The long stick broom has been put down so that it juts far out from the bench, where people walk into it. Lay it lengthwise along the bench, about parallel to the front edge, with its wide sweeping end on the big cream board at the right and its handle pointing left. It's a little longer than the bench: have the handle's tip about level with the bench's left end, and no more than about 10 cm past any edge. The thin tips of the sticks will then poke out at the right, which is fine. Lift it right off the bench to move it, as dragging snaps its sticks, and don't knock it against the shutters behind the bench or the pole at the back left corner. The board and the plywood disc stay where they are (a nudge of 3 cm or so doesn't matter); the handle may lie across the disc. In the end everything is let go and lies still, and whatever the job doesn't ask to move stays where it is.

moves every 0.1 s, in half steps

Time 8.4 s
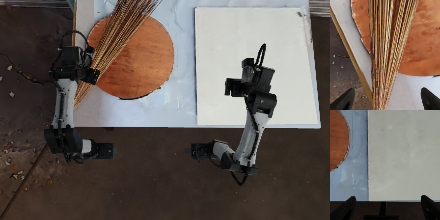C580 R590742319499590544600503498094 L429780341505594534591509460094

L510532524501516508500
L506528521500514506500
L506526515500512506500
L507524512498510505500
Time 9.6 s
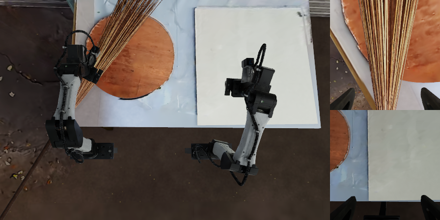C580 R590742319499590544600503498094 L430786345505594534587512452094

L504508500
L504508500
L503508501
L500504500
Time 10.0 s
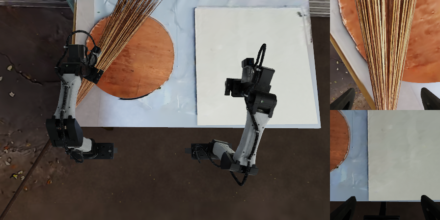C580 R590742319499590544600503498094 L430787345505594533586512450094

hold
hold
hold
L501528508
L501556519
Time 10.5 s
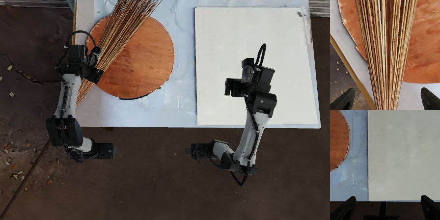C580 R590742319499590544600503498094 L430790346505594533586513450094

L501558519
L502564527
L504560535506498500500
L504546531506498500500
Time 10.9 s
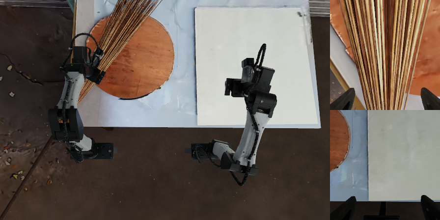C580 R590742319499590544600503498094 L430801348505595530585512449094

L504548531506498500500
L505546533506498500500
L504544531506498500500
L504542526
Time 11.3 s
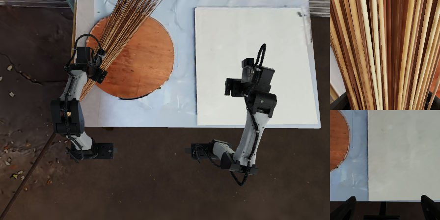C580 R590742319499590544600503498094 L431810351504595531585513449094

L503526518
L504514516
L503506512
L503504507
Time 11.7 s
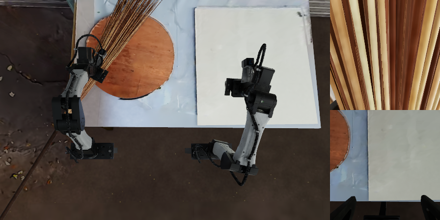C580 R590742319499590544600503498094 L431812353504594533585514449094

L503504503
hold
hold
hold
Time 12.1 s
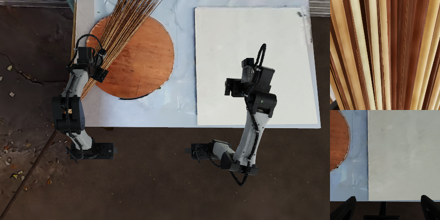C580 R590742319499590544600503498094 L431812354504594533585514449094

L502502499498496496460
L502502499499496498460
L501502497498498496460
L501502497498498496460
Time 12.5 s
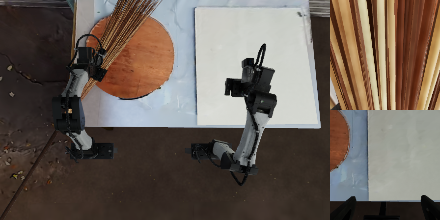C580 R590742319499590544600503498094 L431812354503594533585515450082

L503502497498498496460
L503502497498498496460
hold
hold
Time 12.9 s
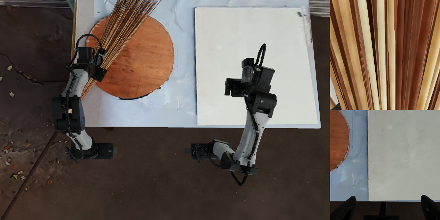C580 R590742319499590544600503498094 L431812354503594533586515451081

L503488497
L503474497
L501450493
L503428490
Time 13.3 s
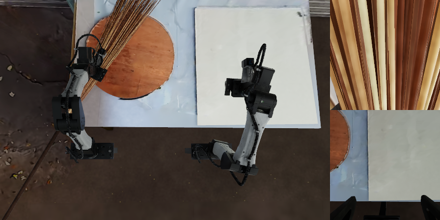C580 R590742319499590544600503498094 L431812353504595532586513451081

L501400471
L498372458
L494376470509504505490
L493392492515504505490
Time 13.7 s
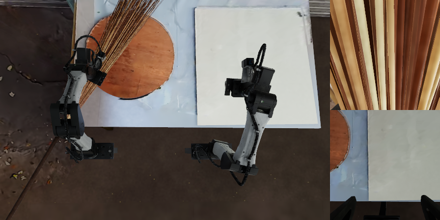C580 R590742319499590544600503498094 L432806344506597523587506451081

L494414517519504505490
L492424529524504505490
L494422533524504505490
L494424533524504505490
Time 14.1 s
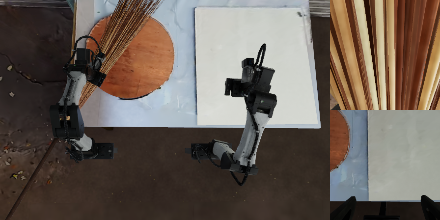C580 R590742319499590544600503498094 L432805343506597522587506451081

L494426533524504505490
L493438531524504505490
L495458524517504504490
L497486514508504503490
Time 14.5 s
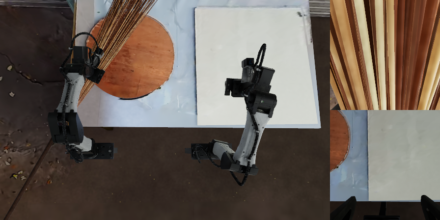C580 R590742319499590544600503498094 L432795347505595532586512451081

L497504508
L497512503
L499510503
L499510503
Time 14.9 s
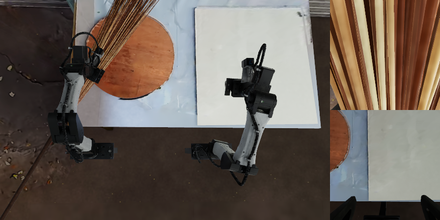C580 R590742319499590544600503498094 L431795347505594532586513450081

L499510503
L499510503
L499510503
L501510502
L500510500
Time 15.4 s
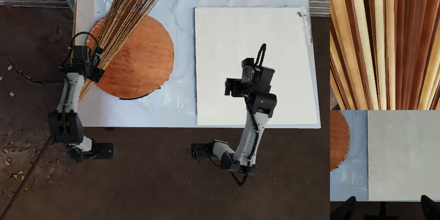C580 R590742319499590544600503498094 L431795348504594533586514450081

L499510498
L499508498
L499504498
L501504497
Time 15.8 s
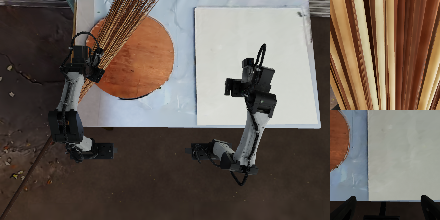C580 R590742319499590544600503498094 L431796348504595532586513450081

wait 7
L518486480500504500490
L534472462500510500490
L563466459500520500490
L583456460502530499490
L590452467504536498490
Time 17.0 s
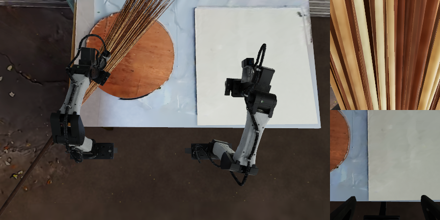C580 R590742319499590544600503498094 L440795344506595531581513443081

L590456476502540499490
L590460483502544499490
L573458489501538497490
L578462501503544497490
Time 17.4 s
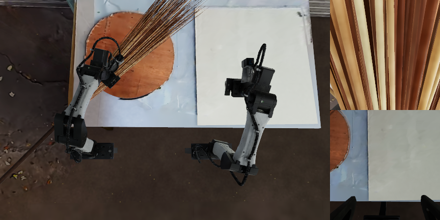C580 R590742319499590544600503498094 L452793342511595529569514429081

L587470506502548495490
L571480504500540496490
L578486501497544497490
L584488500497550497490
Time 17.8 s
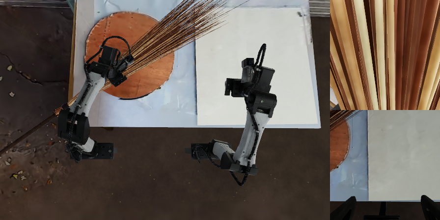C580 R590742319499590544600503498094 L462792345516595528555515418081

L567484501497540497490
L575486500498544494490
L584484498496548495490
L569484500496540495490
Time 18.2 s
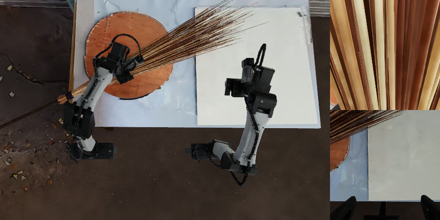C580 R590742319499590544600503498094 L472792347520595525540515409081

L578488501496544495490
L585492496494546496490
L574492496494542496490
L583498496494542496490
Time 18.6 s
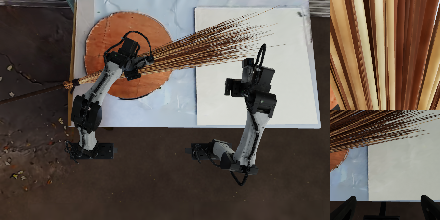C580 R590742319499590544600503498094 L483793351524595521523515404081

L586500493494542496490
L590502498494540496490
L585518498494536496490
L574528491491530495490
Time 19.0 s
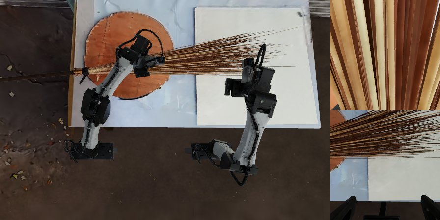C580 R590742319499590544600503498094 L495797354527595517508516402081

L553524487492522497490
L531526485492514497490
L519520488496508495490
L514516492497506493490
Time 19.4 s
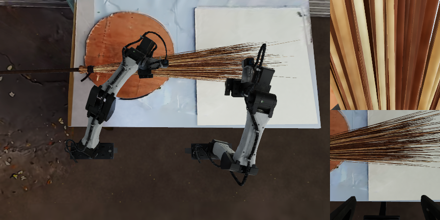C580 R590742319499590544600503498094 L499803354527595514503514401081

L513522490497506493490
L509526485494506496490
L508526484494506496490
L509524485494506496490
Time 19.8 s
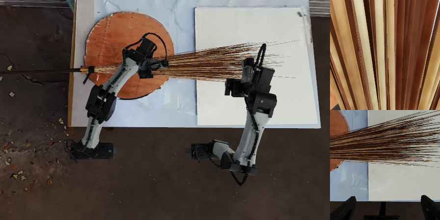C580 R590742319499590544600503498094 L499806354527595515503515401081

L509524485494506496490
L509526485494506496490
L509526485494506496490
L509522485494506496490
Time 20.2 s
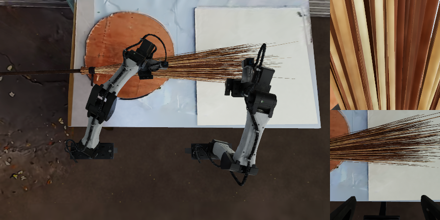C580 R590742319499590544600503498094 L499808354527595515503515401081

L512516487494506496490
L512510487493506494490
L512508487493506494490
L512508487493506494490
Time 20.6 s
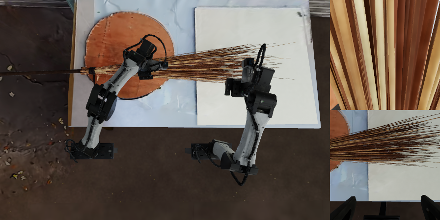C580 R590742319499590544600503498094 L499809354527595515503515401081

L512508487493506494490
L512506487495506493490
L512506487495506493490
L511506489496506495490
L510502492496506495490
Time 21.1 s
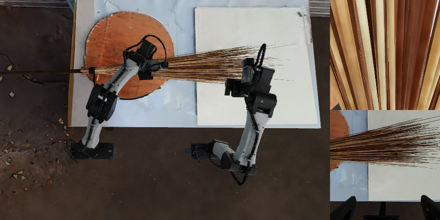C580 R590742319499590544600503498094 L499810353527595514502514401081

L510502492496504495490
L510502492497504497490
L506502493
L505502496
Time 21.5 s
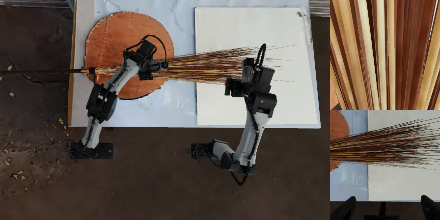C580 R590742319499590544600503498094 L500810353529595513502513401081

L503502497
L503502497
L503502497
L503502497
L503502497
L503502497
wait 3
L501502497500502500514
L501504497500502500514
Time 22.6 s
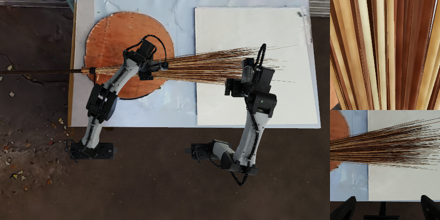C580 R590742319499590544600503498094 L501810353531594512500512401088

R479506506500492496500 L499502498500502500512
R457510511498482490500 L482500503500494506500
R434518518498472484500 L465482499497492510500
R428522525499470481500 L457462496497490510500
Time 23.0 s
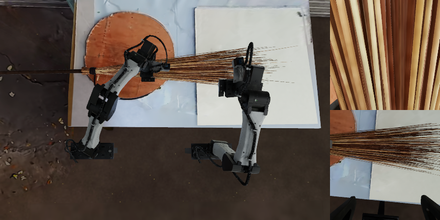C580 R581744320496591542599499511094 L504809352534593512497513401094

R443520525501476480500 L453452495497490510500
R449520527501480482500 L439430493497490510500
R450520531503482481500 L425408490499490509500
R444524532501478480500 L412388486499490509500
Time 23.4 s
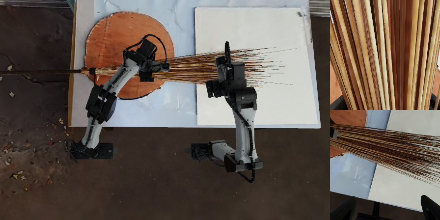C580 R570746322497591541596490527094 L502805351534594509495512401094

R463520526502486484500 L418398490501488508500
R464520528502486484500 L412404491501482508500
R457520526502484484500 L401418486500478511500
R440522529501476482500 L389418483500474511500
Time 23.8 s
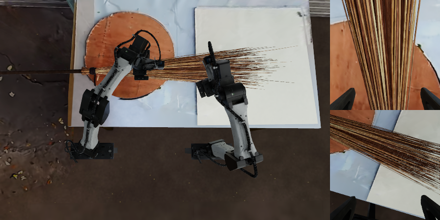C580 R562749324499592540591484538094 L495793350535593511497513401094

R457518526503484486500 L401434486500476511500
R459516527505482485500 L394444478498472512500
R455516527506480483500 L387456473495468513500
R439522529502474480500 L374456467493462514500
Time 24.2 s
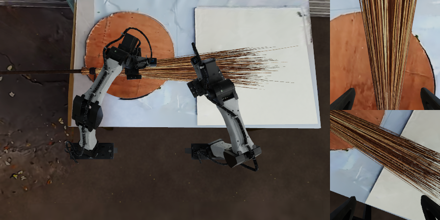C580 R554753326501592539585479548094 L486785349535593515504514401094

R454518525502480484500 L391460475495466513500
R455512527505480485500 L391458475496464512500
R451504529509478485500 L387464471495462513500
R437506530508472484500 L371466464493456514500
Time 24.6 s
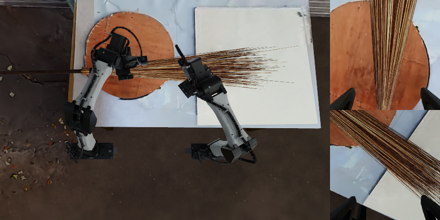C580 R546757328503593537576474559094 L476780347534592518513514402094

R451506529507478486500 L388470470495460513500
R452508530507480486500 L388470470495460513500
R449506529507478486500 L387472466493460514500
R433510532507472484500 L372472461491456515500
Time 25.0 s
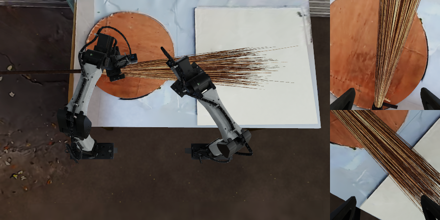C580 R537760330504593537567470568094 L465775346532592521524514404094

R449508527505478487500 L388476464493460514500
R450510527505478487500 L390476458493460514500
R448512526507476484500 L387476455492460512500
R434516529506472483500 L375474454490456513500
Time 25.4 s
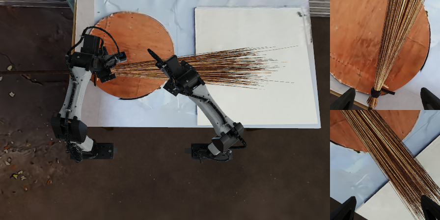C580 R529763332506593537555466576094 L453771344529592525535514407094

R449514523505478487500 L390480458490460513500
R452516524505478485500 L397480454490462513500
R450516525505476485500 L395478450490462513500
R436520528506470483500 L383472446490458513500
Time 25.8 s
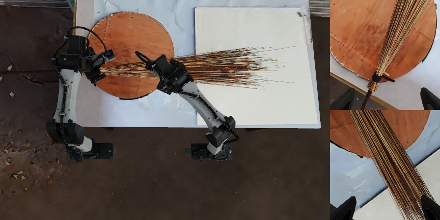C580 R521767335507592538543463582094 L442768343526593528546513412094

R450520520503476486500 L398476451492462512500
R449526523504474483500 L406476450492464512500
R442528528503470481500 L409472451492466512500
R439530529503470481500 L411472450492466512500
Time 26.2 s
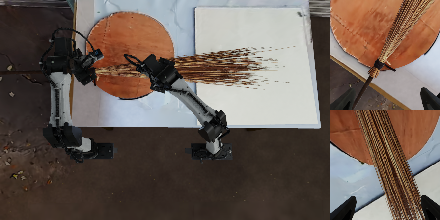C580 R512771338508592538529461588094 L432766340523593528556511418094

R440542527502468480500 L424474457494472511500
R451544522502470480500 L450474462496480512500
R456538524503472481500 L464476465496484512500
R460530525505476485500 L465478467498484512500
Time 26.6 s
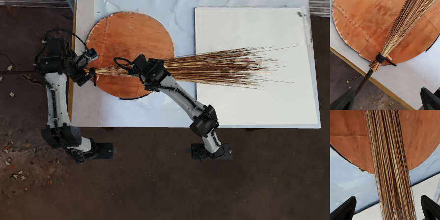C580 R505778340510592538513461591094 L428766339522593528559510420094

R472518520504482490500 L465478467498484512500
R481516516505486491500 L466478469498484512500
R483518518503486492500 L467484472498486512500
R483522518503488492500 L475494480496488510500
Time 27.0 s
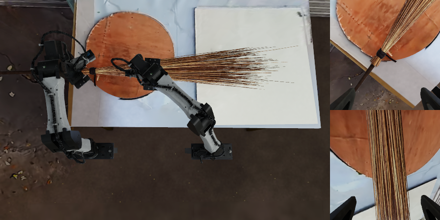C580 R503781342510592539505461592094 L426762336518594530561513422094

R483526518503488490500 L483504490494492507500
R485524517503488492500 L490506497495494504500
R485520517503490492500 L494504502
R487520516504490494500 L497504503
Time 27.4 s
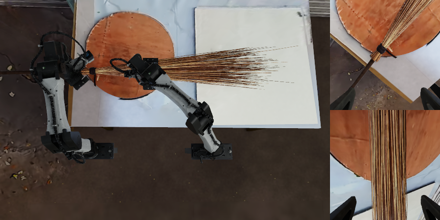C580 R501783343510592539500461592094 L424762334515595529563513424094

R489520515503492492500 L500502504
R492518512504494494500 L500502504
R493516509502496495500 L500502504
R495514509502498495500 L500502504
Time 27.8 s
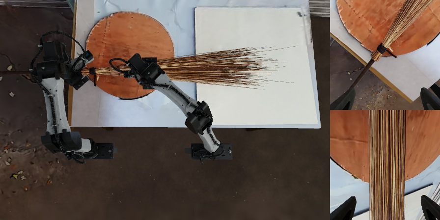C580 R501784344509591540497460592094 L424762334515595529564513424094

R496514506502498495500 L502504504
R496514506 L502504504
R495512504 L502504504
R496506502 L502504504
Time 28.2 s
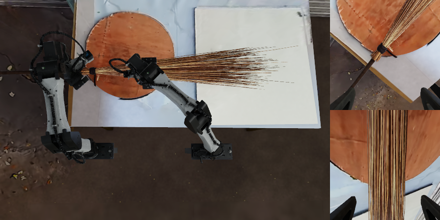C580 R500786345511591540496460591094 L423762334515595529564513424094

L503504503
L503504501
hold
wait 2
R499526513
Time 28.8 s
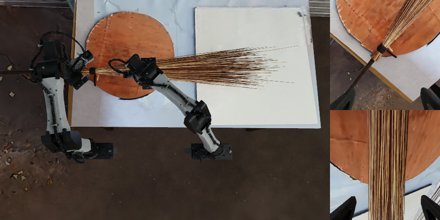C580 R500786345511590541495459591094 L423763335515595528564513424094

R498552527500504500500
R500558526
R507578527
R513584531
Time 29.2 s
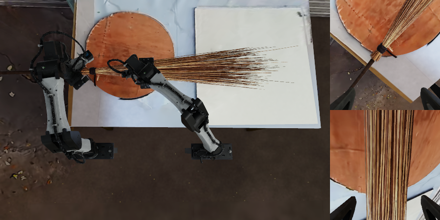C580 R498794347511590541495459591094 L423763335515595528564513424094

R515566531
R515564533
R515564531
R513560527
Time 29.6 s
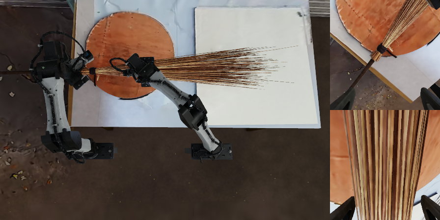C580 R498802352511590542496458591094 L424763335515595528564513424094

R515560522
R515546516
R513534512
R511524506
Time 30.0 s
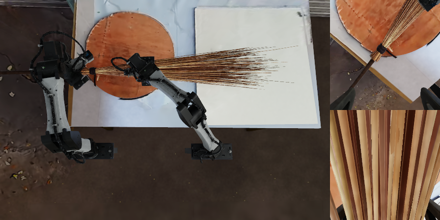C580 R499807354511590543496458590094 L424763335515595528564513424094

R512522504
R515520500494502500500
R514520498493502499500
R516520498493502499500
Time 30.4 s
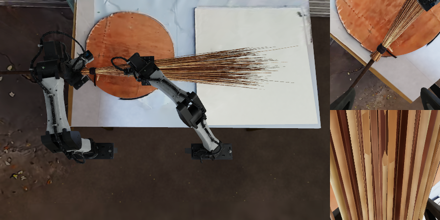C580 R499807355511590543496457590094 L424763335515595528564513424094

R514520498493502499500
R514518497493502499460
R509514496496500500460
R509512496497500499460
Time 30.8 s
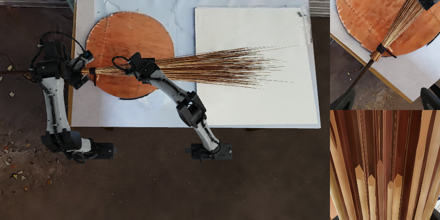C580 R499808355511590542496458591077 L424763335515595528564513424094

R509512496497500499460
R509512496497502499460
R509512496497502499460
R509512496
R509512496
R509496496
R509480496
R509460496
R507438497
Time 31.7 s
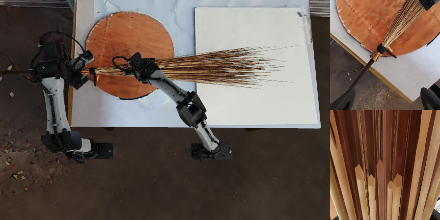C580 R499808355511591541496459591076 L424763335515595528564513424094

R506410500
R505382502
R504390505506500500490
R500406506510500503490
